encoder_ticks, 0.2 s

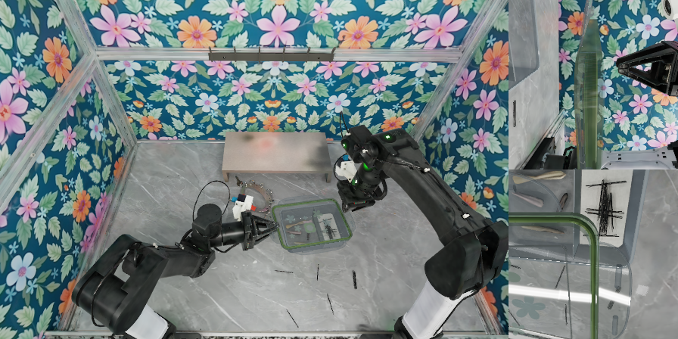R joints 19 101 102 -89 -5 9, 299 -183 212, -1 8 -100, 20 -98 -8, 21. L joints -29 89 26 56 48 -86, 258 16 181, 21 -97 -10, 4 -9 99, 11. Camera -117 69 886, 63 0 -78, 0 -100 0
2265,3197,3214,1033,1994,2148,21,1714,3057,2348,2680,2591,1070,11

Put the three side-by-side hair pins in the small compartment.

2302,2982,3018,1082,2031,2214,22,1721,3047,2345,2676,2587,1069,0
